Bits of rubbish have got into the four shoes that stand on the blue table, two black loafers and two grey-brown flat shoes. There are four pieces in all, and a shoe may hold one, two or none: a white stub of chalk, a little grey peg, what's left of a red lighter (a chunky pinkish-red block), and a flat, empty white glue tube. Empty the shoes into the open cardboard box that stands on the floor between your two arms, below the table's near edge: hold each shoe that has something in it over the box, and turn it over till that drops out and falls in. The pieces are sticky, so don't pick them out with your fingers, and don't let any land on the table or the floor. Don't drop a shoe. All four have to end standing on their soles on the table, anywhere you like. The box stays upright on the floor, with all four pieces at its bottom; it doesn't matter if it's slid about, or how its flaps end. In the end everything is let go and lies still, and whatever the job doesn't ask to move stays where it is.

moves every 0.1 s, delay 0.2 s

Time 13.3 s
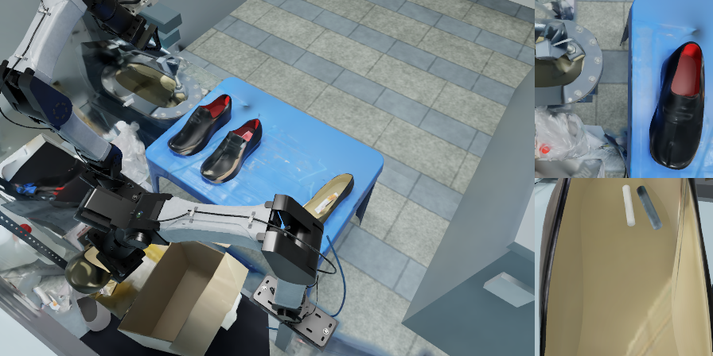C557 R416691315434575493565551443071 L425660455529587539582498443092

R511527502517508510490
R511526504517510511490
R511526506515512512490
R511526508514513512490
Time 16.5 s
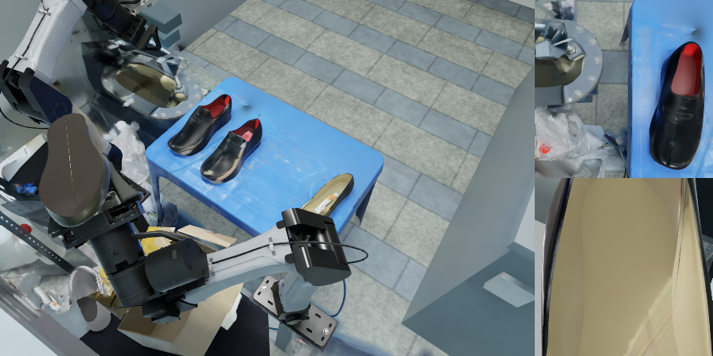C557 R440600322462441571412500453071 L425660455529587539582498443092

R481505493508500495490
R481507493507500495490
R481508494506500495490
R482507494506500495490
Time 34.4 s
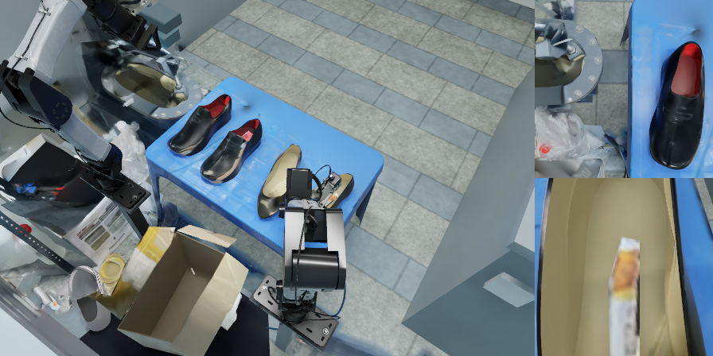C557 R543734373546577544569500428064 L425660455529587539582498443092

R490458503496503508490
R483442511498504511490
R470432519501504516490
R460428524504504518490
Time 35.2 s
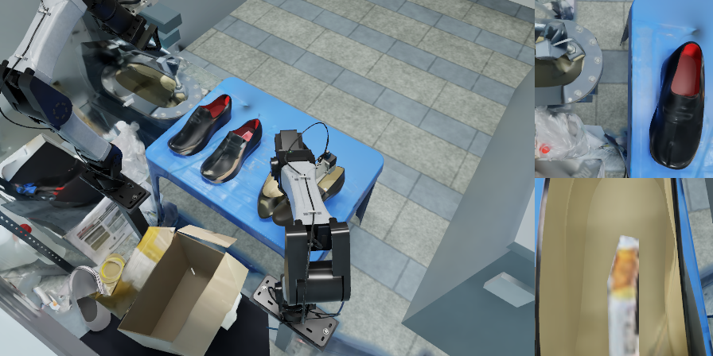C557 R525707367528594520569494428064 L425660455529587539582498443092

R451476504502502515490
R465481505503502512490
R464482504503501512490
R461482501502500511490
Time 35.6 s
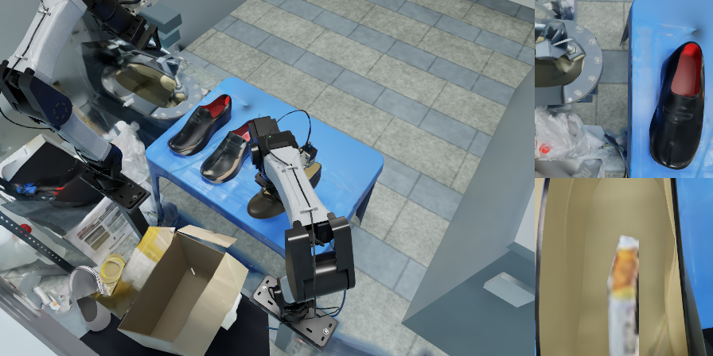C557 R513702366519597518570500429064 L425660455529587539582498443092

R453480499501498512490
R463483502502500511490
R463484500501500511490
R460484496500499511490
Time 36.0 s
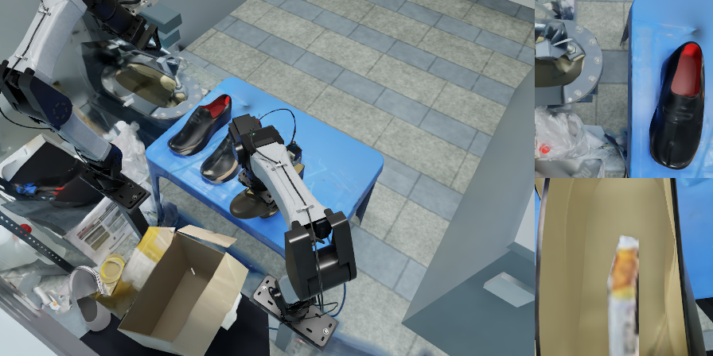C557 R502699364511598517572503431064 L425660455529587539582498443092

R452483494500497512490
R463485497501499511490
R463486496500500511490
R460486493499499511490
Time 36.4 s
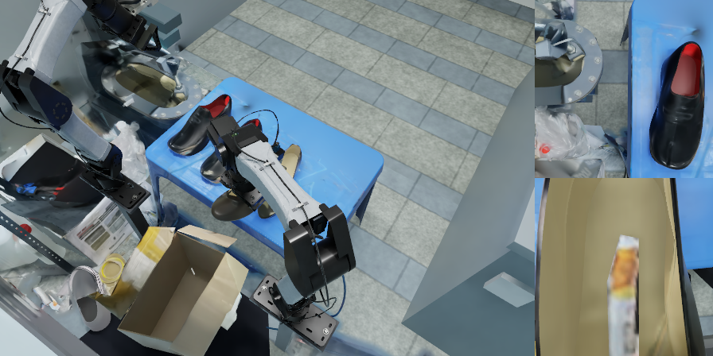C557 R490697360504599515575506434064 L425660455529587539582498443092

R452486490499498512490
R463487493499499511490
R463487491499500511490
R460487490498500511490
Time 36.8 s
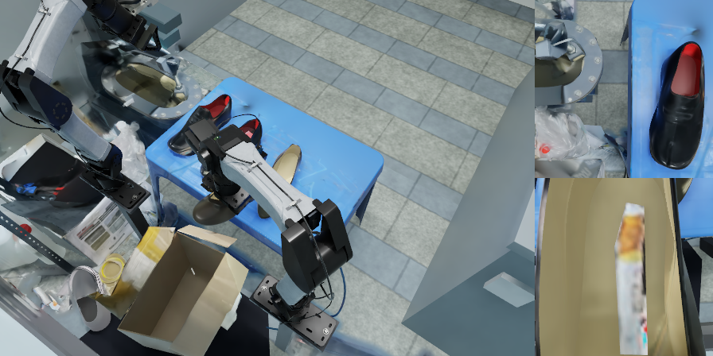C557 R480696356499599512577509436064 L425660455529587539582498443092

R452487486497498512490
R462488490498500511490
R463488488497500511490
R459487487497500512490
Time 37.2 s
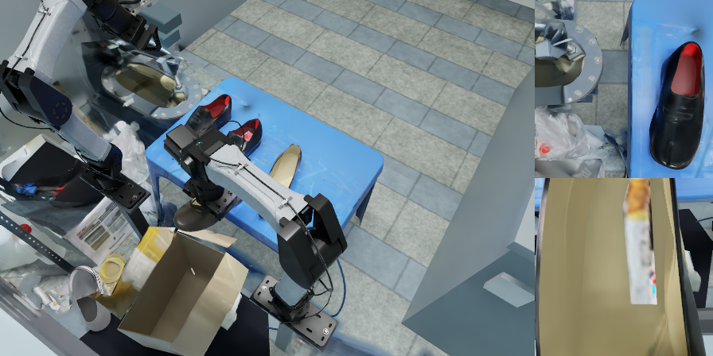C557 R470695351493599509578511438064 L425660455529587539582498443092

R451487484497499514490
R460488489497500513490
R461488487496500513490
R458488485496500513490
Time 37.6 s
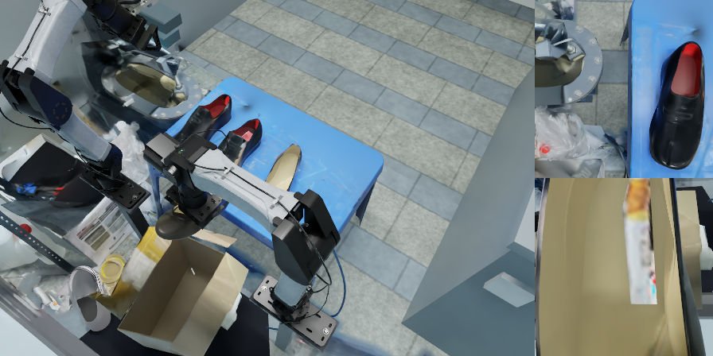C557 R460695346487599506578514440064 L425660455529587539582498443092

R450487480495499514490
R461488484496500512490
R462488483495501513490
R460488481495501514490
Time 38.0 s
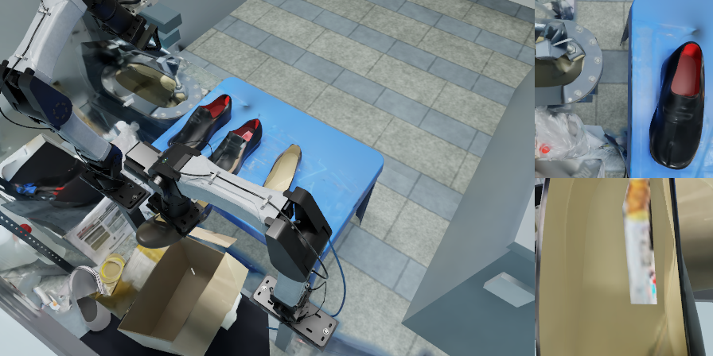C557 R450695340481598502578517440064 L425660455529587539582498443092

R453489476493499515490
R463489481493499512490
R464489479492500512490
R460487477493500514490
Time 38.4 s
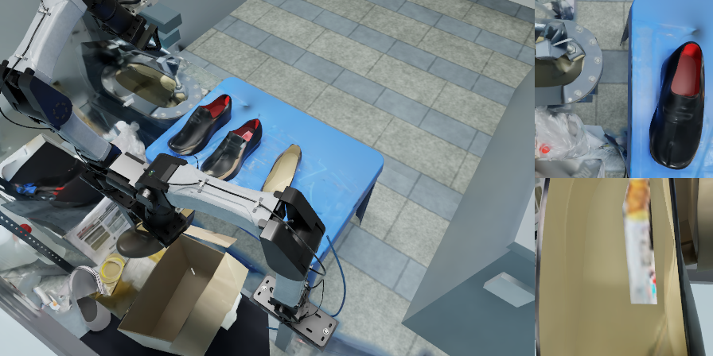C557 R440696333473596498577521440064 L425660455529587539582498443092

R456487473492499515490
R465488477492499512490
R471489480492500511490
R473488482493500512490
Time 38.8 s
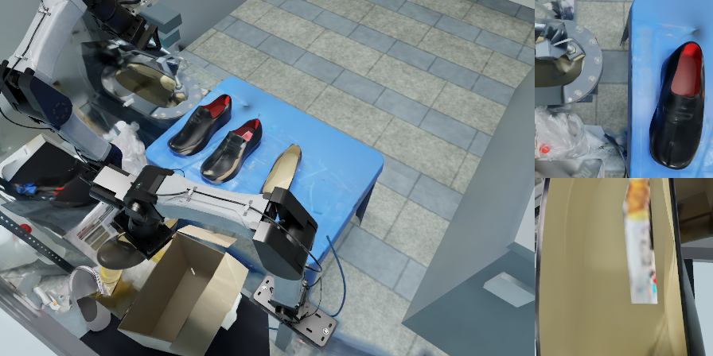C557 R431697327465594494576524439064 L425660455529587539582498443092

R474489482493499511490
R480493483493498508490
R484495485493498507490
R485496487494498506490
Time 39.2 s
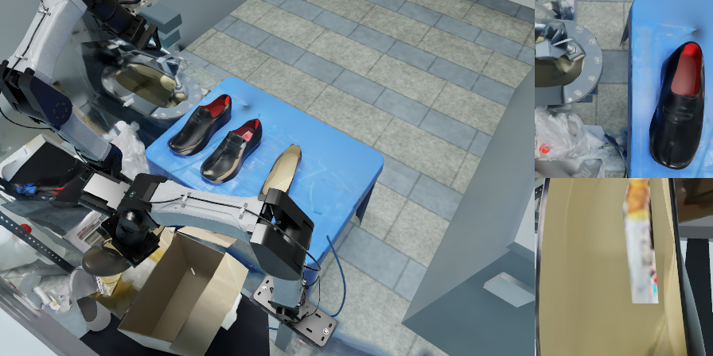C557 R425695323457590492573529438063 L425660455529587539582498443092

R486496487494498506490
R486496487495498506490
R487496487495498506490
R487496488495498505490
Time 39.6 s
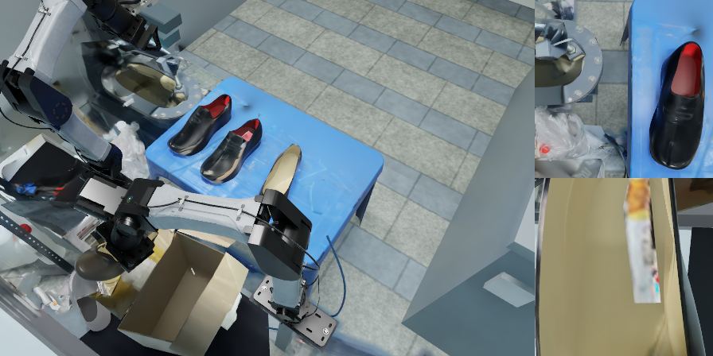C557 R422695321455589490572530437063 L425660455529587539582498443092

R489495490495498505490
R491494493495498504490
R492493494496498504490
R493493494496498504490
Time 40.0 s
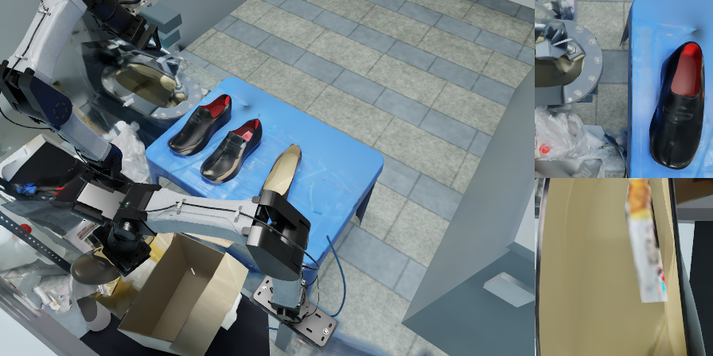C557 R421696319453588489572530437063 L425660455529587539582498443092

R493493495497498504490
R493493495497498504490
R493493496497498504490
R495495497498498503490
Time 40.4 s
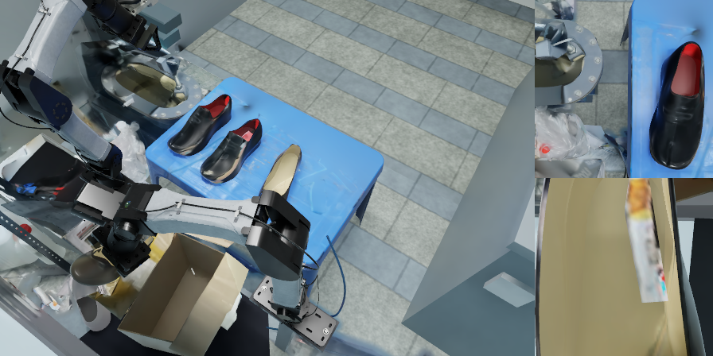C557 R420696319453587487572530437063 L425660455529587539582498443092

R496495498
R497496500
R497496501
R498496502
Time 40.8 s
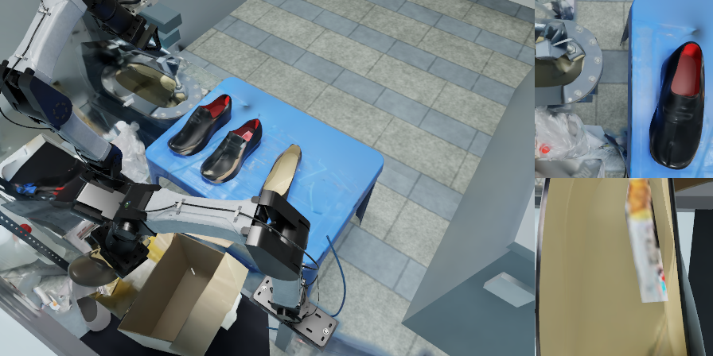C557 R420695317452586485572529437063 L425660455529587539582498443092

R498496502
R498496502
R499497502
R499499501
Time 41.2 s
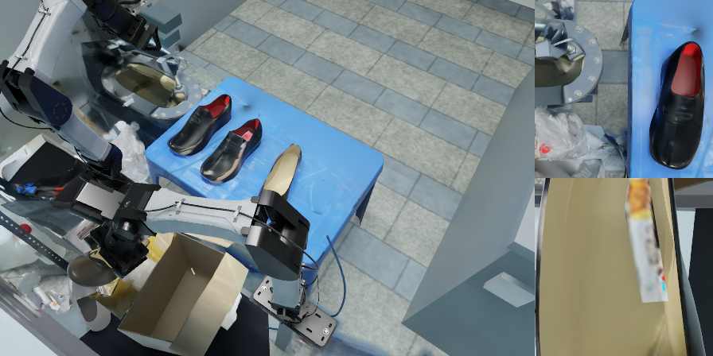C557 R419695317451586485572529437063 L425660455529587539582498443092

hold
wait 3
R499502499505500504490
R498503498510500508490
R502509495514501511490
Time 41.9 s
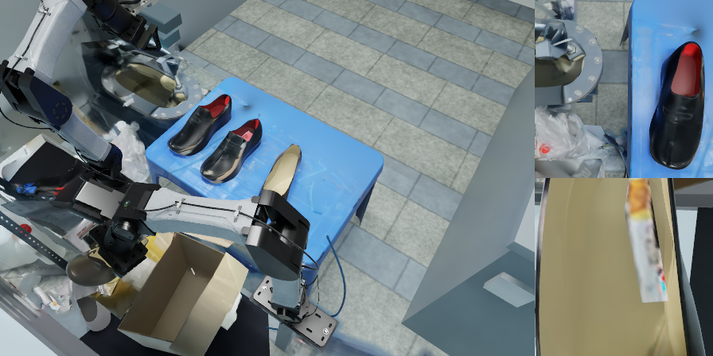C557 R417694318448584485571533438063 L425660455529587539582498443092

R509510495517502512490
R508508498518505514490
R508508502518507514490
R508511504517509515490
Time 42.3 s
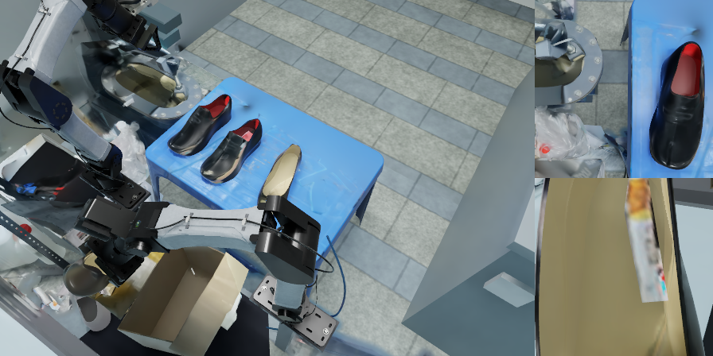C557 R414695315433574496563554445063 L425660455529587539582498443092

R508512506517511515490
R509513507515512515490
R509512508514514515490
R510510509513515516490
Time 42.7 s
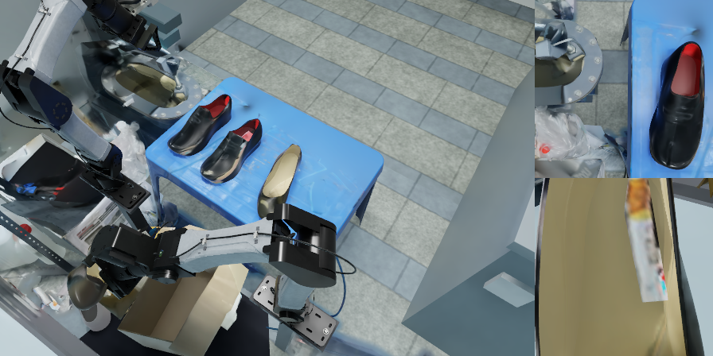C557 R412697314418556511545576453063 L425660455529587539582498443092

R511509509511516516490
R512511510509517516490
R513517511507518514490
R515521512505518512490
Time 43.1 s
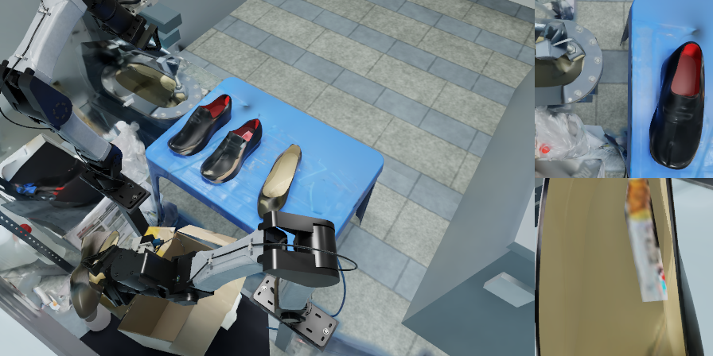C557 R410694313407528525516589458063 L425660455529587539582498443092

R515518512503519513490
R515511513501518514490
R515508512499518513490
R515498513497517513490
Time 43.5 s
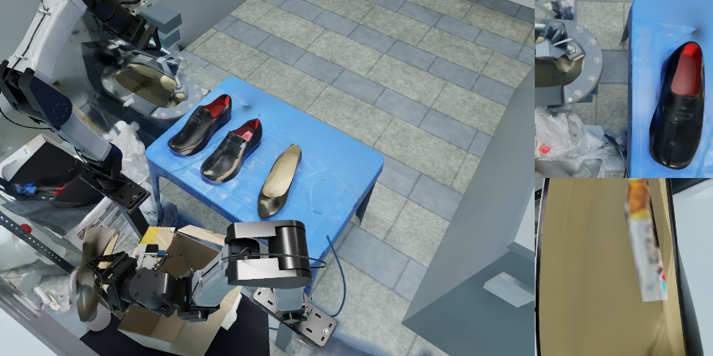C557 R411694314408504539488591460063 L425660455529587539582498443092

R515488512496517514490
R515472513494516516490
R514460512493515518490
R514444511492513521490
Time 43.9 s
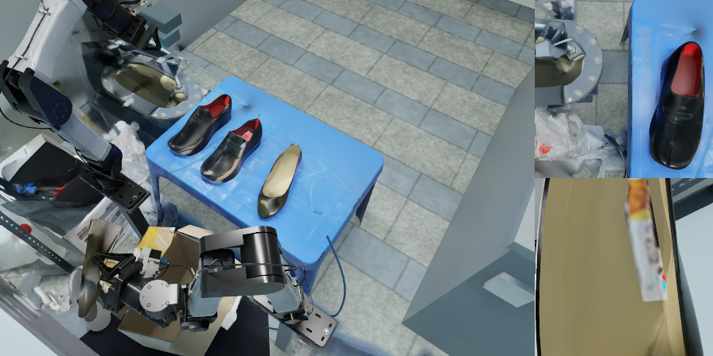C557 R413688317415488552464585461063 L425660455529587539582498443092

R516432510491511523490
R519422509491509525490
R520419509491508526490
R521423507491506525490
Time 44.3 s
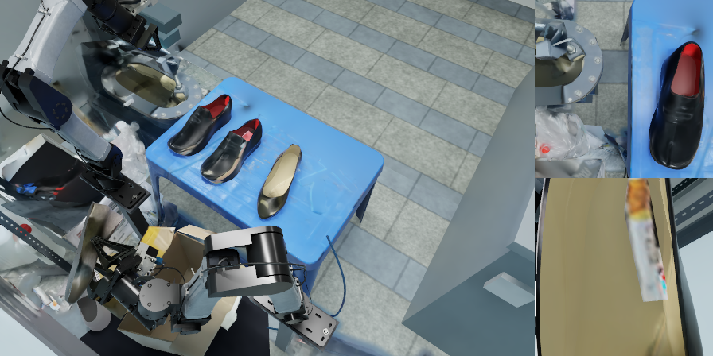C557 R416669320427474563441571461063 L425660455529587539582498443092

R522425506492504524490
R524425505494502524490
R525423504495500525490
R524426502497499524490
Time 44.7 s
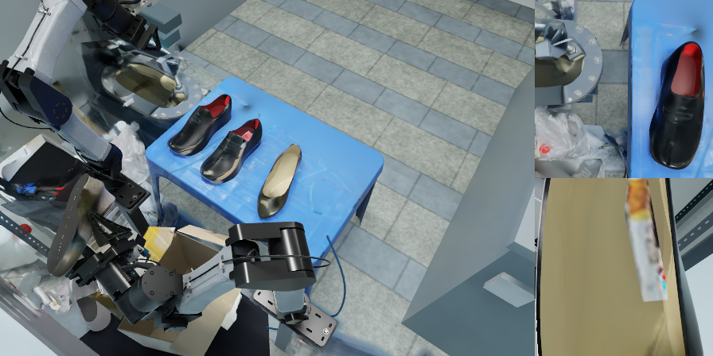C557 R420645322440462570422549460063 L425660455529587539582498443092

R524429501498498523490
R517453500500498515490
R512474499501498508490
R506489498502498503490
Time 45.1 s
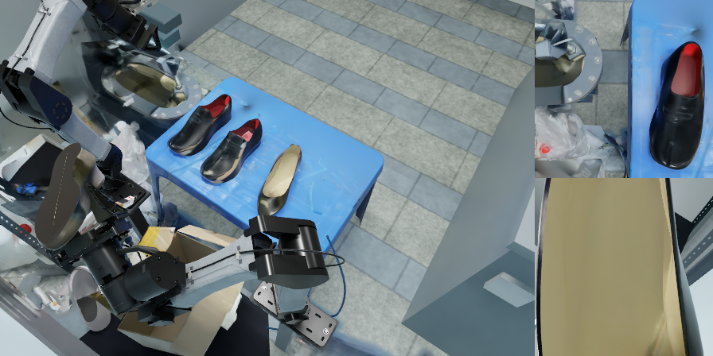C557 R426624323451452572413527459063 L425660455529587539582498443092

R505492498502498502490
R505492498502498502490
R505492498502498502490
R504492498502498502490
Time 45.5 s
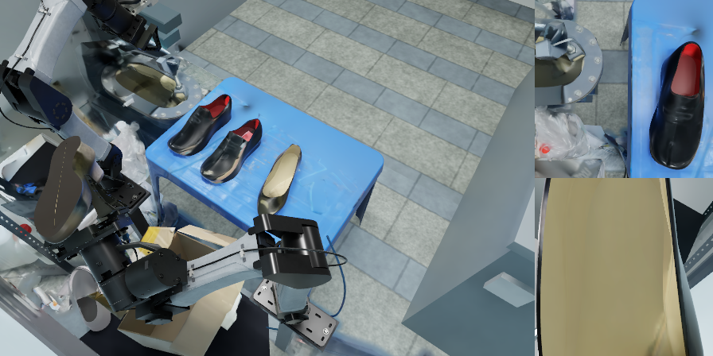C557 R427623324451451572413525459063 L425660455529587539582498443092

R503494498
R500498498
R499500498
R498502499
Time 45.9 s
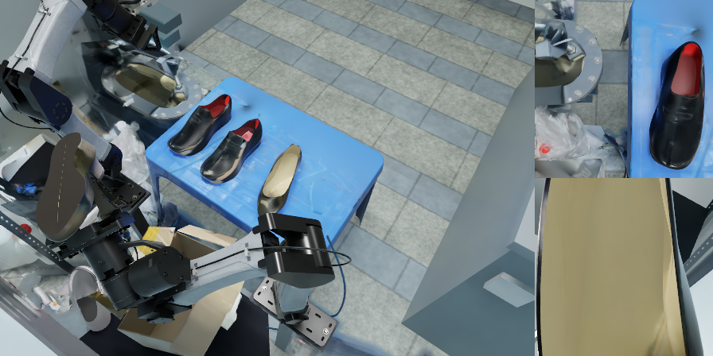C557 R428621323452449571413524458063 L425660455529587539582498443092

R498502499
R499502500
R499502500
R499502500
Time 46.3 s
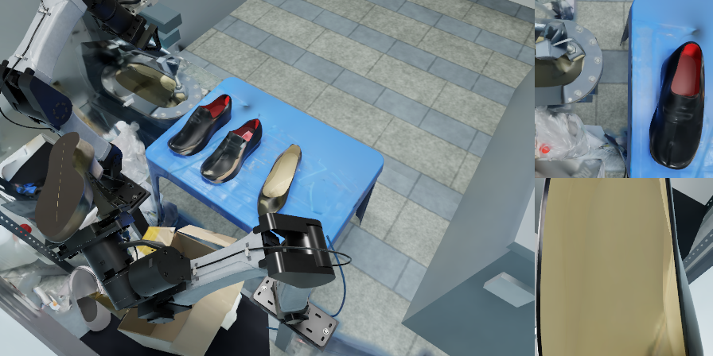C557 R428621323451449571413525458063 L425660455529587539582498443092

R500502500
R500502500
R500502500
R500502500
R500502500
R500502500
R500502500
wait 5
R502506505502502494490
R503511509503504488490
R506515514505506483490
R510515518507508482490
R513517520508509480490
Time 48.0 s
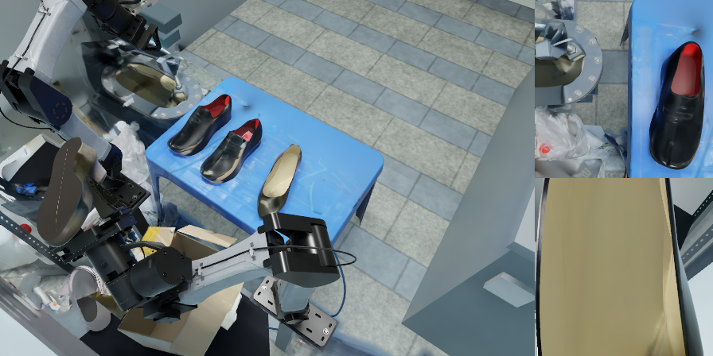C557 R427626324446454570416536459063 L425660455529587539582498443092

R512519519509508478490
R512520518509508478490
R513520518509508478490
R514522518509508477490
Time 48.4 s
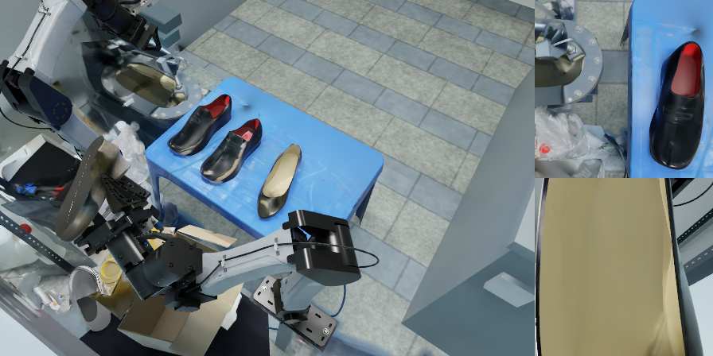C557 R432634331441464572426561470063 L425660455529587539582498443092

R515523519509509477490
R517524519508509478490
R517525519508509477490
R519526520508509476490
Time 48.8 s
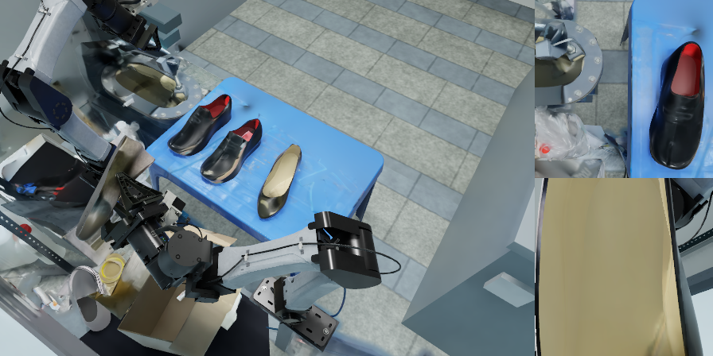C557 R437644336438474574443580480063 L425660455529587539582498443092

R521526520508509476490
R523526520508509476490
R523527520507509476490
R525528521507509476490
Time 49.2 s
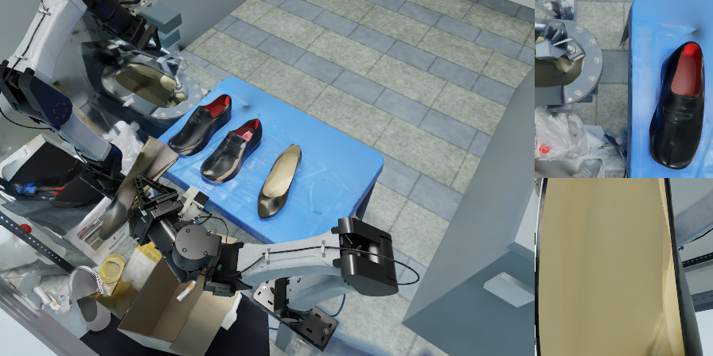C557 R444654342438486577465593489063 L425660455529587539582498443092

R526528521507509476490
R519517515505507483490
R519517515505507483490
R522521518505508481490
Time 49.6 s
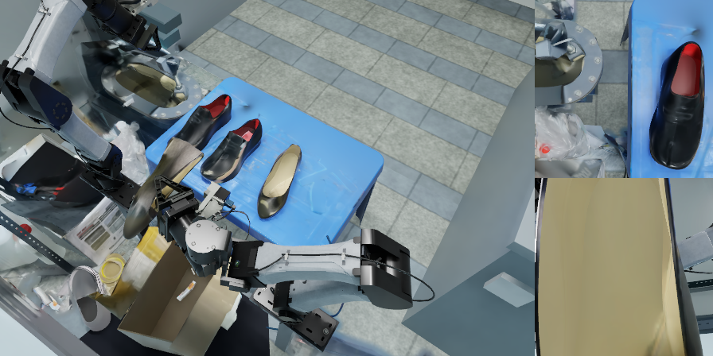C557 R450662347441495581484599494063 L425660455529587539582498443092

R520518516504508484490
R522518516504508482490
R525521517503509480490
R523517516503509484490
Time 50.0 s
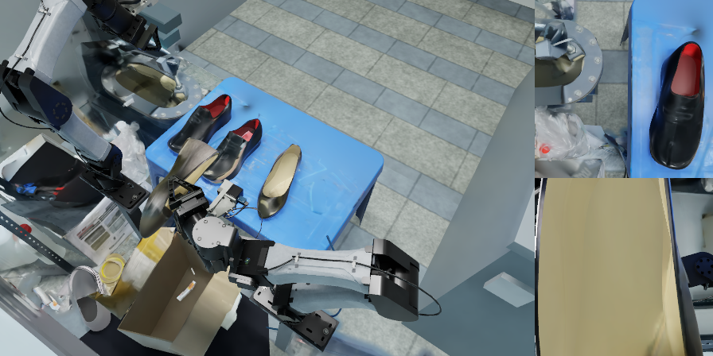C557 R457670351445505584503600497063 L425660455529587539582498443092

R525517516503509483490
R529520518502510480490
R526517516502509483490
R527516517502510483490
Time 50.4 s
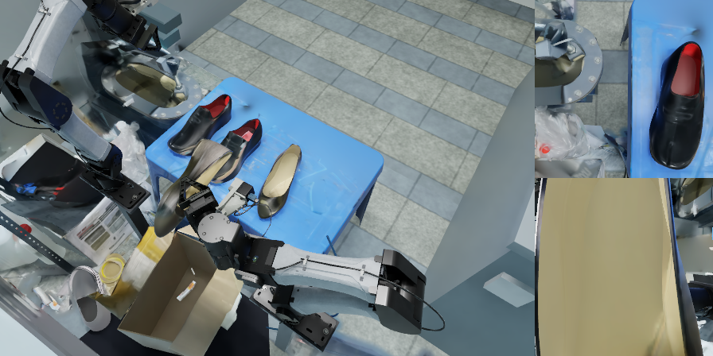C557 R463676355451513587519598496063 L425660455529587539582498443092

R530518518502510481490
R527517516501510483490
R529516516501510482490
R533518517500511480490
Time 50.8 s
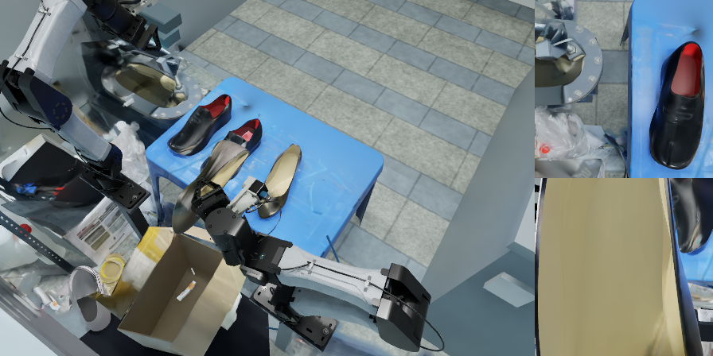C557 R472683360462521590535593493063 L425660455529587539582498443092

R530515515500510482490
R531515515499510482490
R535516516498511481490
R531513514498510483490
